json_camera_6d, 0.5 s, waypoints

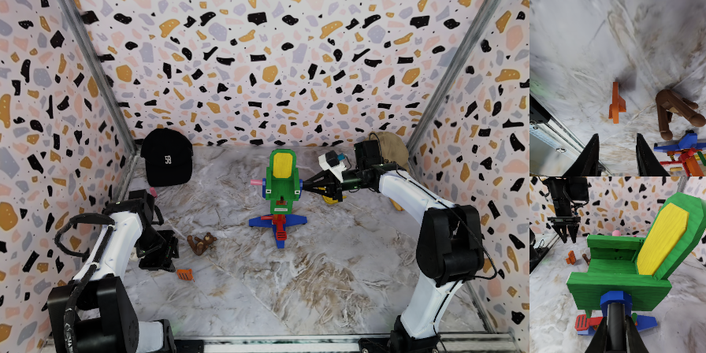R 128 26 841, -97 14 19, 2 -76 65, 13. L -253 236 793, 24 64 73, 9 -76 64, 33. Camera 867, 3 -65 -76
{"right": {"position": [0.128, 0.026, 0.841], "rotation": [-0.238, -0.635, -0.735, 0.022, -0.760, 0.650], "gripper": 0.013}, "left": {"position": [-0.253, 0.236, 0.793], "rotation": [-0.968, 0.089, 0.236, 0.087, -0.760, 0.644], "gripper": 0.033}}

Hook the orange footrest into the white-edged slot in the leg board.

{"right": {"position": [0.128, 0.026, 0.840], "rotation": [-0.237, -0.635, -0.735, 0.022, -0.760, 0.650], "gripper": 0.000}, "left": {"position": [-0.239, 0.269, 0.828], "rotation": [-0.968, 0.087, 0.237, 0.091, -0.755, 0.649], "gripper": 0.032}}
